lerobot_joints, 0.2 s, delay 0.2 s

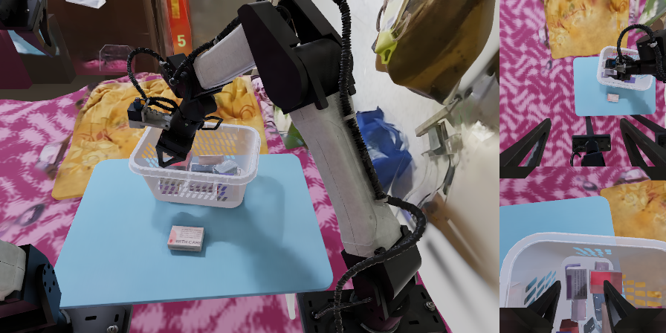R joints 35 132 96 -30 -20 -44, 395 114 108, 10 49 -86, 99 -14 4, 61. L joints 11 78 97 -85 6 12, 273 266 404, 43 -3 -90, -3 -100 1, 94. Camera -166 -11 576, 73 -10 -67, -9 -99 5
{"right_j1.pos": 34.7, "right_j2.pos": 132.5, "right_j3.pos": 95.6, "right_j4.pos": -30.2, "right_j5.pos": -20.4, "right_j6.pos": -44.1, "right_grip.pos": 65, "left_j1.pos": 11.5, "left_j2.pos": 77.7, "left_j3.pos": 97.3, "left_j4.pos": -84.9, "left_j5.pos": 6.4, "left_j6.pos": 11.8, "left_grip.pos": 100}

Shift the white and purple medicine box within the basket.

{"right_j1.pos": 34.7, "right_j2.pos": 136.0, "right_j3.pos": 93.2, "right_j4.pos": -27.4, "right_j5.pos": -20.1, "right_j6.pos": -44.7, "right_grip.pos": 60, "left_j1.pos": 11.5, "left_j2.pos": 77.7, "left_j3.pos": 97.3, "left_j4.pos": -84.9, "left_j5.pos": 6.4, "left_j6.pos": 11.8, "left_grip.pos": 99}
